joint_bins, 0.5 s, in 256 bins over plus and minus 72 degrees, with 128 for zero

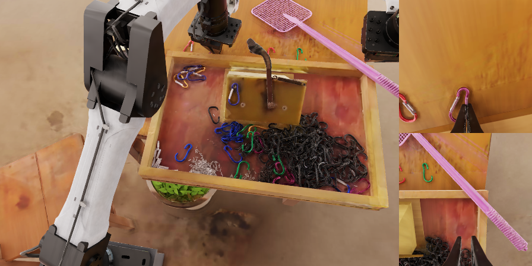R joints 1 108 92 -59 1 1, 420 -224 123, 27 0 -96, 0 -100 0, 14. L joints -17 151 139 -73 1 -2, 501 72 5, 8 -3 -100, -27 -96 1, 3. Camera 53 2 554, 38 13 -92, 16 -98 -8

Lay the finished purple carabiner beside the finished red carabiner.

128 128 128 128 128 128 36 129 128 127 129 128 128 0
